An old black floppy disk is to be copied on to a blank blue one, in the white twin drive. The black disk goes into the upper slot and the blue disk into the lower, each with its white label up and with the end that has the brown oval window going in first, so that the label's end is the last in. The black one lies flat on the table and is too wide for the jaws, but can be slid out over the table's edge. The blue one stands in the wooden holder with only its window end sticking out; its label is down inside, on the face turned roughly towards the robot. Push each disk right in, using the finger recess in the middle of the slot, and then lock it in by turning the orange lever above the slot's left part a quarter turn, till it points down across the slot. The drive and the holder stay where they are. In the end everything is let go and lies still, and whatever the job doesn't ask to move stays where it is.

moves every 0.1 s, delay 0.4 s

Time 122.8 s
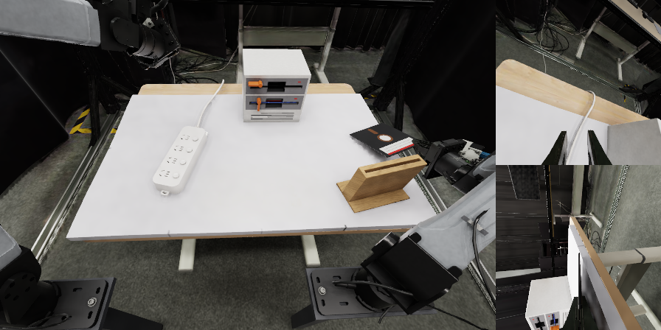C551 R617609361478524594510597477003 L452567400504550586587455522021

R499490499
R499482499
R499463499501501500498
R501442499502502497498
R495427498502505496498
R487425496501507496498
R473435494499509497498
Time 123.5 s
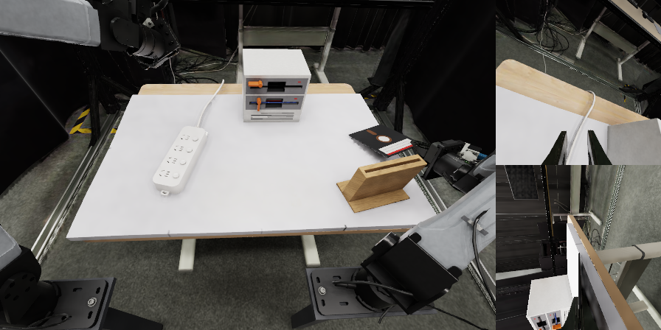C551 R617609360477526594506597475003 L452567400504550586587455522021

R463447492497510498498
R461464492496511499498
R465475492497511498498
R468483492497511498498
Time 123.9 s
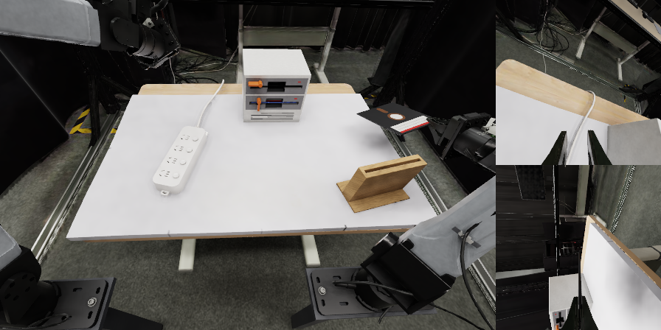C551 R614586360479525595510597477003 L452567400504550586587455522021

R482494493497510500498
R481496492499510499498
R476499490499511499498
R467495489500510498498
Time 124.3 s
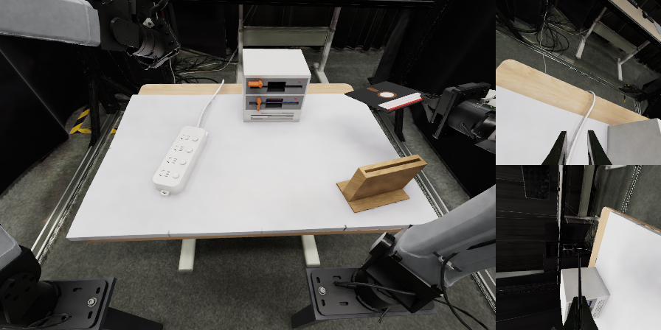C551 R599572359484526595514596476003 L452567400504550586587455522021

R481494491501510499498
R484500490501511499498
R479507488501512500498
R470505486503512499498
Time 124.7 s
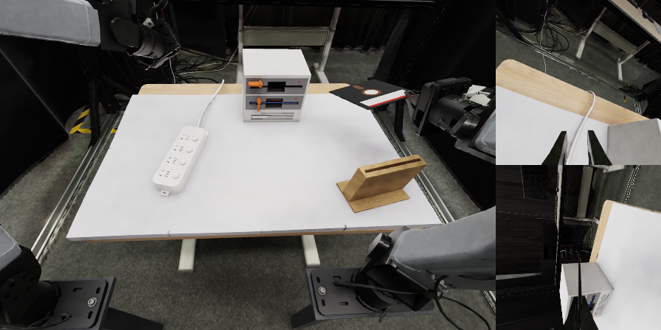C551 R587569358487527595517595475003 L452567400504550586587455522021

R485501489503511499498
R489503488504513501498
R485507487505514502498
R478508485505513502498
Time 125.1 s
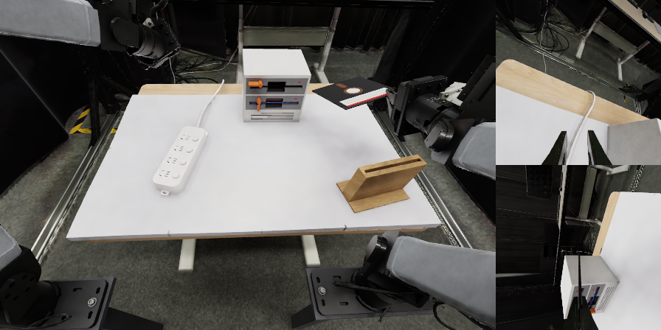C551 R575568356490525596520595477003 L452567400504550586587455522021

R481508484507515504498
R484508483508517506498
R495509486505516507498
R498511486504518509498
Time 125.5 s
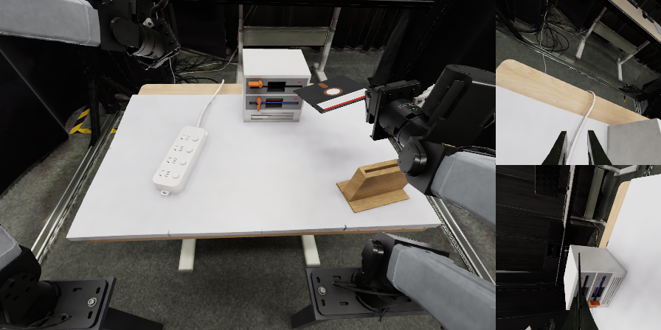C551 R563568353492520598521596482003 L452567400504550586587455522021

R494510486506518511498
R485513486504518512498
R487517487501521513498
R493522492498522511498
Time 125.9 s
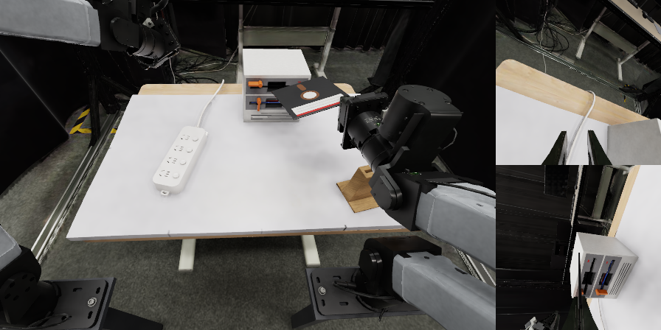C551 R551568350494512599518598489003 L452567400504550586587455522021

R501521495498522508498
R505516497499521507498
R507506498501517506498
R510502502502514506498
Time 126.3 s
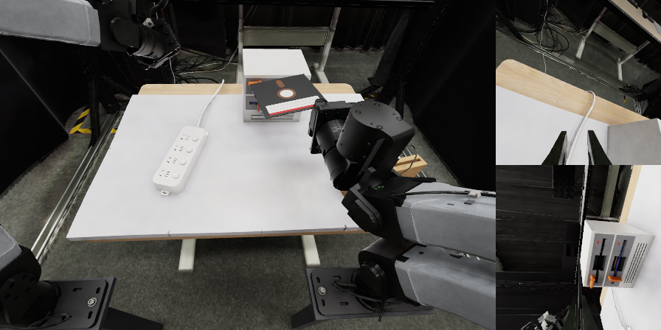C551 R537570347497506600508599494003 L452567400504550586587455522021

R511500504503511506498
R509503504503509504498
R508502503502507504498
R509503503502506503498
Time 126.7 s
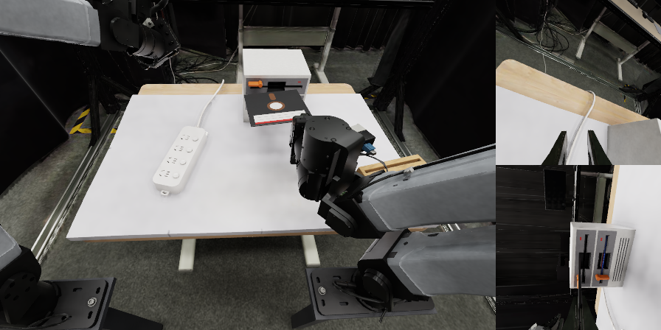C551 R533577346508510599505599490003 L452567400504550586587455522021

R509501504502506504498
R509504504501506503498
R509503504502505503498
R509499503503505504498
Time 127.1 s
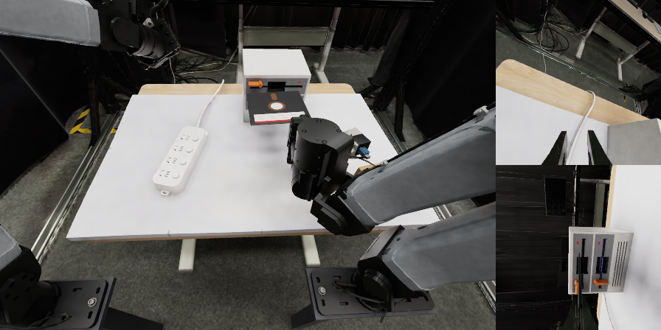C551 R533579348512509599504599491003 L452567400504550586587455522021

R510499502501505503498
R510497501501504503498
R510496501502504503498
R509495501502504503498
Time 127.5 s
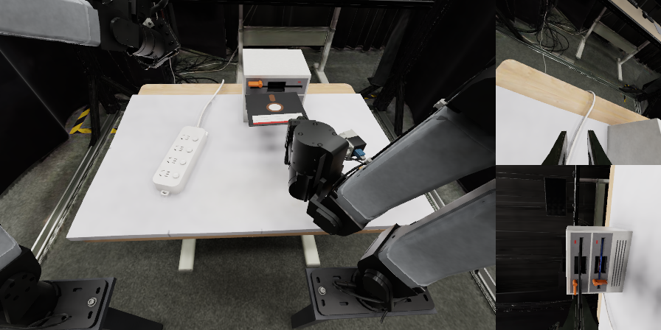C551 R533581349512509599503600491003 L452567400504550586587455522021

R509495501502504503498
R509496501502505503498
R509496500502504503498
R509496501502504503498
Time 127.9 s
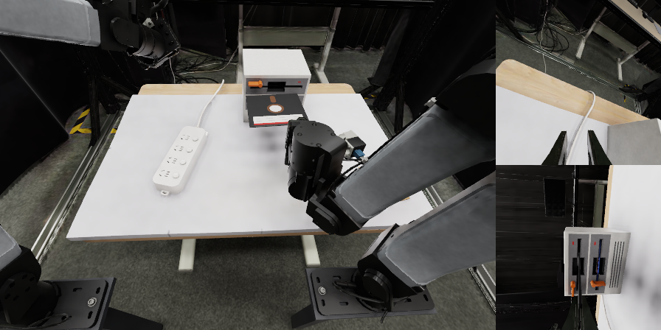C551 R533582349512509599503599490003 L452567400504550586587455522021

R509495500502504503498
R509496500502504503498
R509496500502504503498
R509496500502504503498
R509496500501504502498
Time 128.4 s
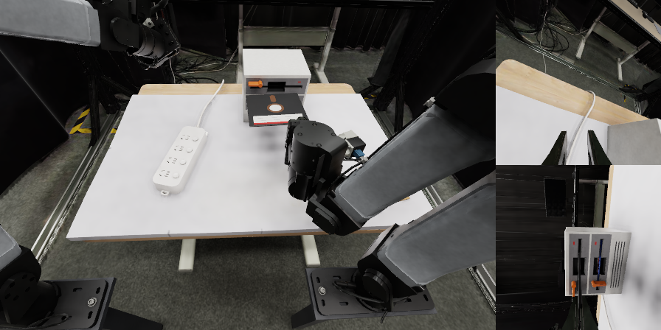C551 R533582349512509599503600491003 L452567400504550586587455522021

R509497500501504502498
R508496500502504503498
R507496500502503503498
R507496500502503503498
R507497500501504502498
R507497500501503502498
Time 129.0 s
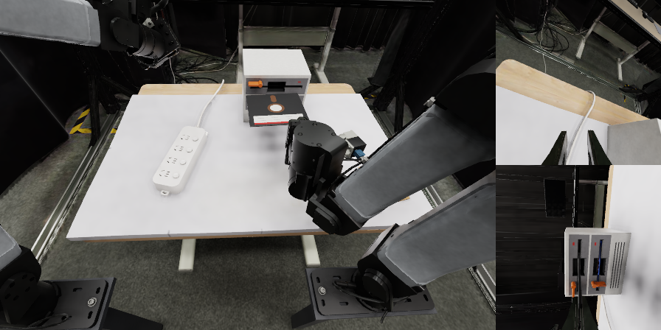C551 R533582349513509599503600491003 L452567400504550586587455522021

R507497500501503502498
R507498500501503502498
R507497500501503502498
R507498500501503502498
R507497500501503502498
R507498500501503502498
R507498503501504502498
R507499505501504502498
R507499509501504503498
R507499510501504503498
R506498510501504503498
R505498509501503503498
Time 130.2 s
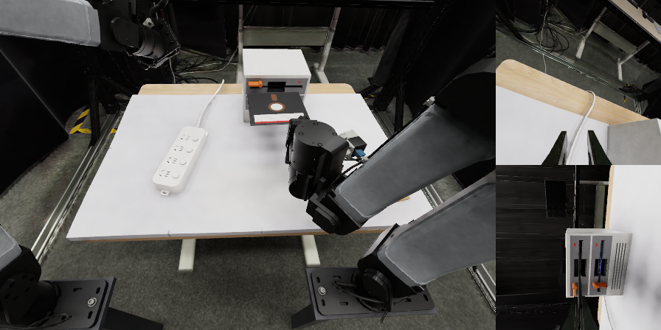C551 R534582350513508599503600491003 L452567400504550586587455522021

R506498509501503503498
R506500509501503503498
R505500507501503503498
R504499504501503503498
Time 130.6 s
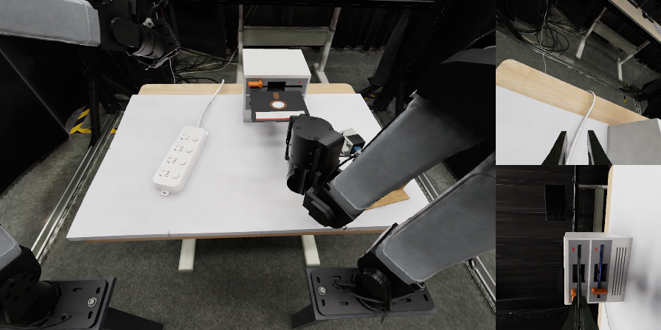C551 R535582353516509598502600491003 L452567400504550586587455522021

R505497502501503503498
R505497502501503502498
R505497501501502502498
R505497501501502502498
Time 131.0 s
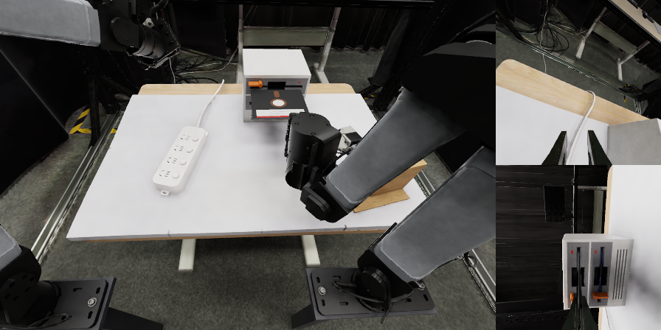C551 R535583355517509598502600490003 L452567400504550586587455522021

R506498501501502502498
R506498501501503502498
R506498500501503502498
R506498500501503502498
R505498500501502502498
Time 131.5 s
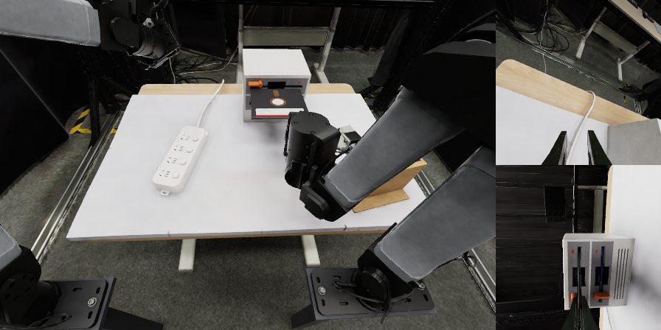C551 R535583355517509598501600491003 L452567400504550586587455522021

R505498500501502502498
R505498500501502502498
R505498500501502502498
R506498500501503502498
R506498500501503502498
R506498500501503502498
R505498500501502502498
R505498500501502502498
R505498500
R505498500
R504498500
R504498500
R504498500
R504498500
R504498500
R503498500
R502498500
R502498500
R502498500
R502498501
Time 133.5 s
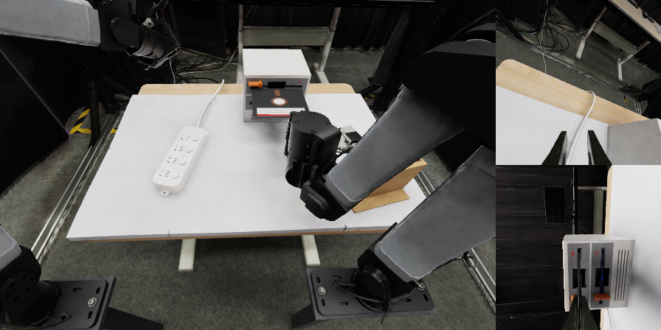C551 R535583355518509598500600491003 L452567400504550586587455522021

R502498502
R502499503501501502498
R501499504
R500500505
R500501505501501501498
R499501506
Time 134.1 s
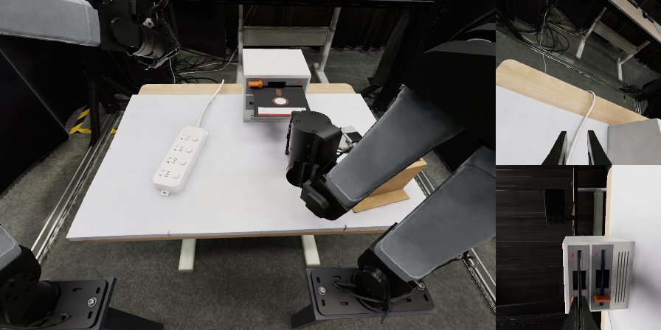C551 R536583356519509598499600491003 L452567400504550586587455522021

R499501506
R499500506
R500500500
hold
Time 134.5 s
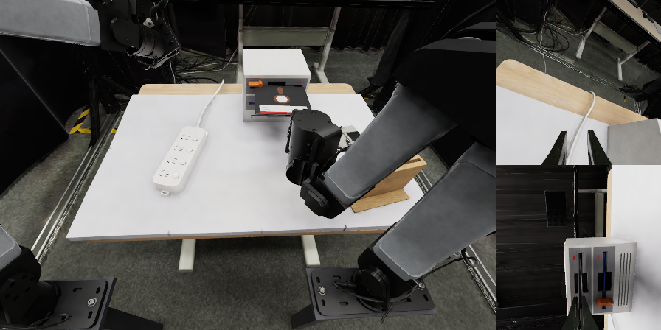C551 R537582357520508598498600492003 L452567400504550586587455522021

hold
hold
R499500500
hold
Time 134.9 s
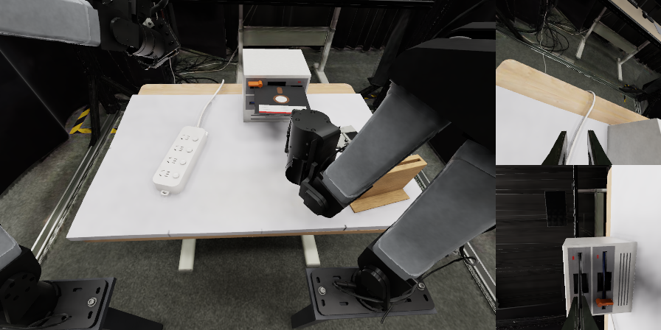C551 R536583357520508598497600492003 L452567400504550586587455522021

R498501501500499500498
R497501501
R496501501499498499498
R496502502
R496502502
R496502503499498499498
R496502504
R497502504
R498502506
R499502507
R499501508500499499498
R499501509
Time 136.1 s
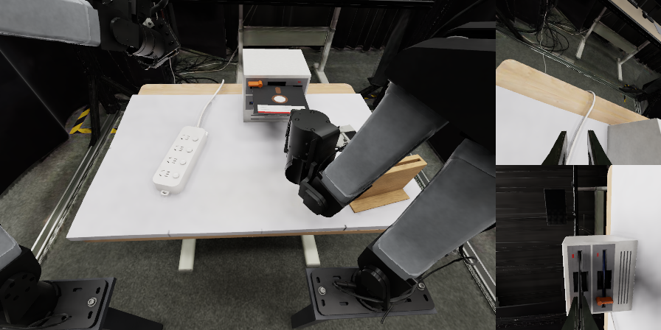C551 R536583358518509598497600492003 L452567400504550586587455522021

R499501509501499499498
R500501511
R500501510502499500498
R499501510
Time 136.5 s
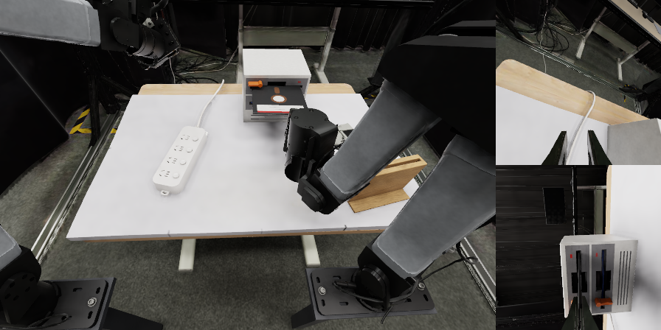C551 R535584359518509598498600491003 L452567400504550586587455522021

R499501508
R499501508
R499501509502499500498
R499501509
